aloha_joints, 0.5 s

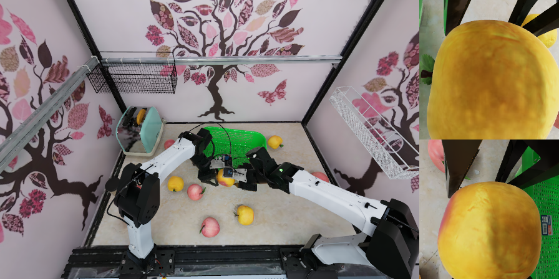R joints 39 82 58 -31 -10 -47, 272 -50 144, 34 49 -80, 94 -11 33, 47. L joints -30 110 91 -67 34 62, 277 36 132, -23 -51 -83, -97 10 20, 46. Camera -61 67 795, 65 -1 -76, -2 -100 0
[-0.523, 1.927, 1.588, -1.173, 0.591, 1.083, 0.49, 0.673, 1.436, 1.013, -0.537, -0.174, -0.818, 0.50]

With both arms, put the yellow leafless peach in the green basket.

[-0.523, 1.891, 1.627, -1.204, 0.604, 1.082, 0.49, 0.677, 1.398, 1.022, -0.531, -0.185, -0.828, 0.49]
